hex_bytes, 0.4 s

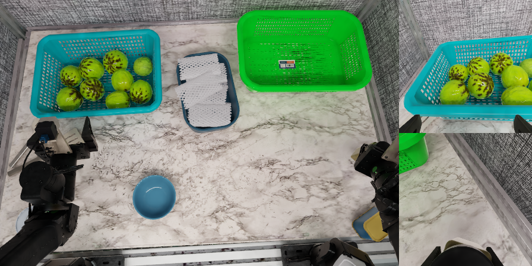R 453 646 140, 33 70 63, 89 0 -46, 44. L -330 607 202, -16 19 97, 98 11 14, 93. Camera 750, 0 96 28, 100 0 0

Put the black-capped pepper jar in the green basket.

A1063A7988A67F1763FFF8E48348DB7806A88AA000
